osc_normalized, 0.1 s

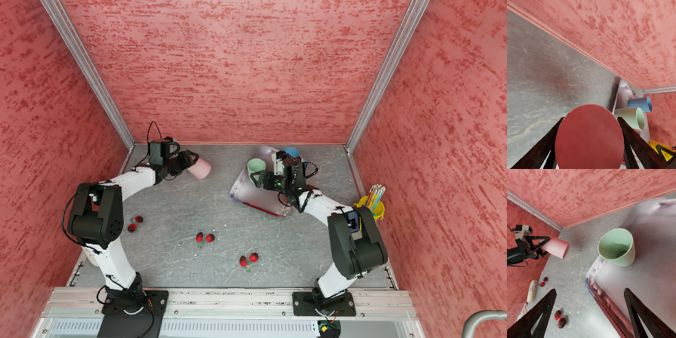R 409 -104 165, 62 62 -48, 30 -75 -58, 94. L 506 192 147, 72 -39 -58, 6 -79 61, 69. Camera -147 -69 895, 63 0 -77, 1 -100 1

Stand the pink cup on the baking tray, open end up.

[-0.047, 0.009, 0.024, 0.157, 0.055, -0.052, -1.00, -0.074, -0.117, 0.038, -0.162, 0.004, 0.004, -0.20]
